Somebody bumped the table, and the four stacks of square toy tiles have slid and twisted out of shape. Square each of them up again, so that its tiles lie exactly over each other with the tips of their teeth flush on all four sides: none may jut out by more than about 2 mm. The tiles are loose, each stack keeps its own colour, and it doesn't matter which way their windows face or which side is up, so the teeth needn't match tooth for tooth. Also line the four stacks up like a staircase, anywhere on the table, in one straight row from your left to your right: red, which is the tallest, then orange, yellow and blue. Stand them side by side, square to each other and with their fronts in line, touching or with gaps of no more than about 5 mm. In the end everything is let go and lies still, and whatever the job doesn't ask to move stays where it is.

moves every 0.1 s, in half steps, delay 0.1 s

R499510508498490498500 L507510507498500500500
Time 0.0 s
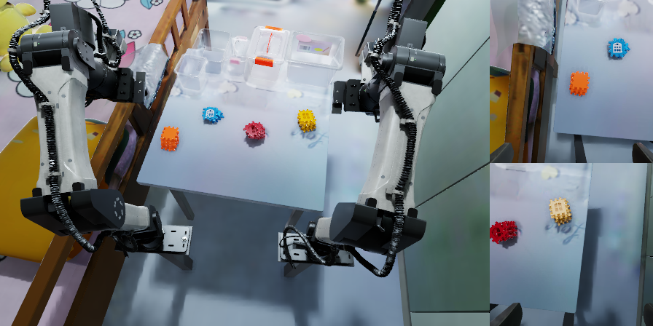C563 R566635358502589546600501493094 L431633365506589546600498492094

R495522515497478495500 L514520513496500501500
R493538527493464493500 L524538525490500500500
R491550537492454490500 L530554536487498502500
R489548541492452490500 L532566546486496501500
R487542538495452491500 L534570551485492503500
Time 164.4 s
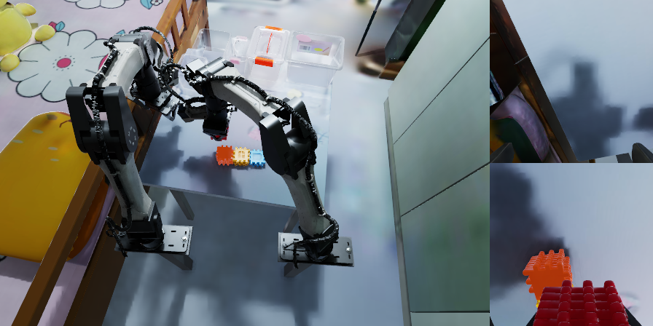C563 R478685370496600503513497599049 L434680387500600500590500457093

R438538459491480492490 L475480506498494500500
R450556463493486493490 L481482503
R465568467493494493490 L488486500
R478568478493498493490 L490486498
R488578486495500493490 L492486499
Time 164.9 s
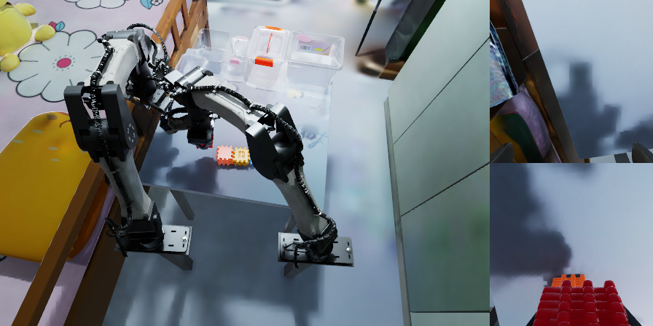C563 R470689364497600501506499600049 L432679388500600500591500459093

R493582493495500495490 L492486499
R495578493497500495490 L492486499
R492568497 L492488499
R490564498 L494494499
R492560497
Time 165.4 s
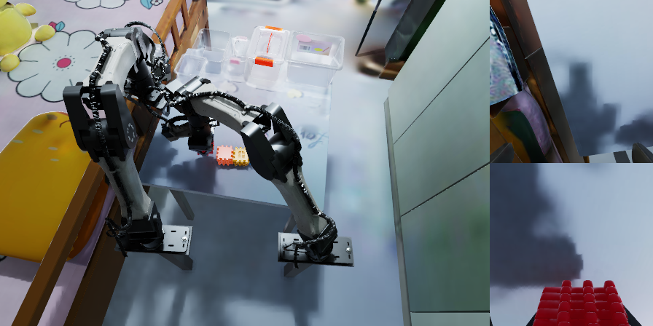C563 R470694364498600501506499600049 L431678388500600500592500460093

R492560497
R495560495
R495558495
R495558493
R497554493497500495490
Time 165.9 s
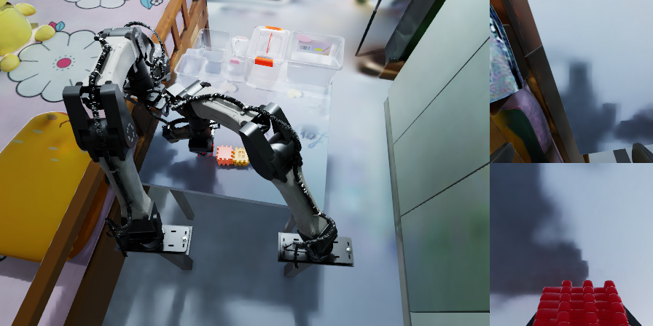C563 R470697364498600501506499600049 L431678388500600499591500460093

R497550493495500495490
R497548493495500495490
R497546493495500495490
R497544493497500495490
R497542493
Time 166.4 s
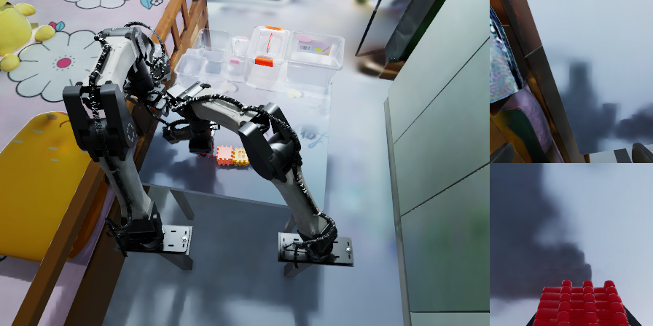C563 R470699364498600501506499600049 L431678388500600499591500459093

R497538493
R497528493
R497512495
hold
hold
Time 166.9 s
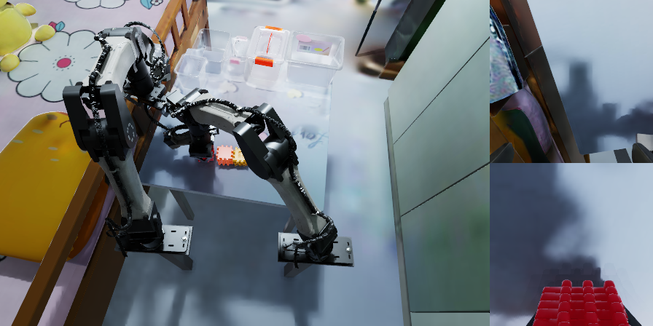C563 R469704363500600499506501600049 L431678388500600499591500459093

R502496500
R502496500
R502496500
R502494500
R502494500
R502494500
R500496500
R500496500
R504498501
R508502499
R512506500
R512506502
R505496509
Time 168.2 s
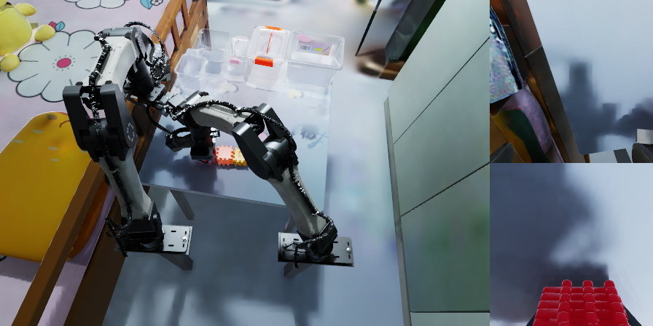C563 R471707361502600497506502600049 L431678388500600499591500459093

R500492510505500505490
R502494511503500505490
R504496511503500505490
R506496509
R506496509
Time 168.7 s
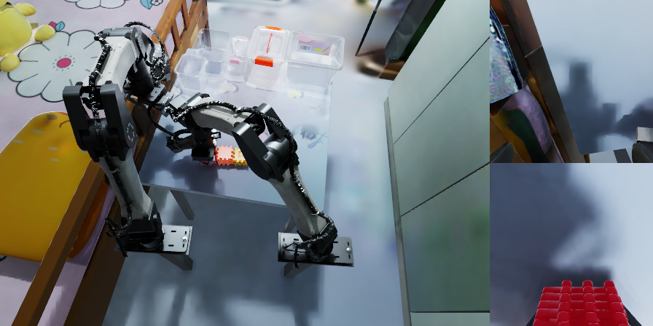C563 R471707361501600498506502600049 L431678388500600499591500459093

R506496509
R506496509
R506496509
R505496509
R505496507
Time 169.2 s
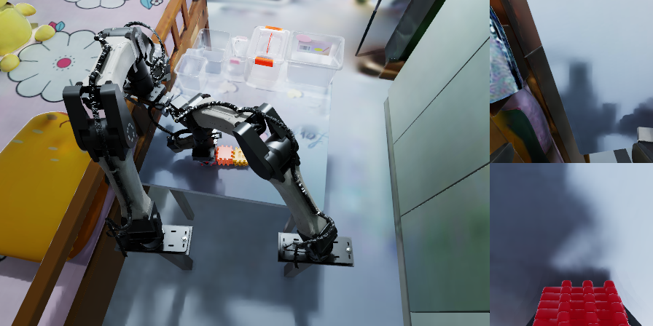C563 R472707362500600499506501600049 L431678388500600499591500459093

R501496504
R498496500
R498496500
R498496500
R498496500
R498496500
R498496500
R498496500
R498496500
R498496500
R498498500500498500514
R500498500
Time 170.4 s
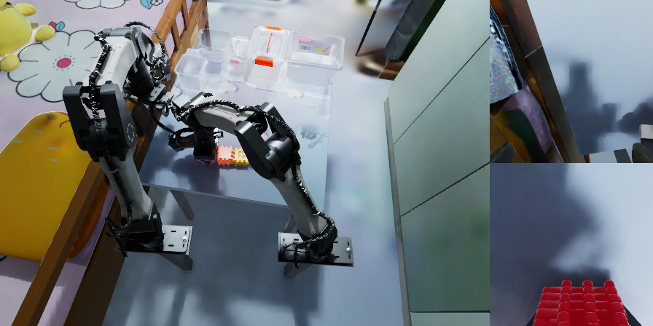C563 R472707363500600499506501600051 L431678388500600499591500459094

R500498502502498500496
R500498502500500500495
R500500500500502500495
hold
R500502500500500500517
